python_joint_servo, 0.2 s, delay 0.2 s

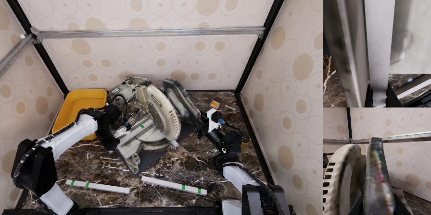R joints -1 68 21 62 -38 8, 334 -207 276, 77 61 19, 62 -79 -1, 37. L joints -26 97 75 -66 0 24, 280 169 110, 2 -2 -100, -76 -65 0, 20. Camera -129 -65 882, 64 0 -77, -1 -100 -1
right.servo_j([-0.013, 1.193, 0.359, 1.080, -0.670, 0.147])
right.gripper.move(0.037)
left.servo_j([-0.449, 1.698, 1.316, -1.159, -0.002, 0.416])
left.gripper.move(0.020)

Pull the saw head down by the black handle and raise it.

right.servo_j([-0.069, 1.285, 0.276, 1.279, -0.730, 0.226])
right.gripper.move(0.027)
left.servo_j([-0.451, 1.703, 1.323, -1.182, -0.013, 0.402])
left.gripper.move(0.000)
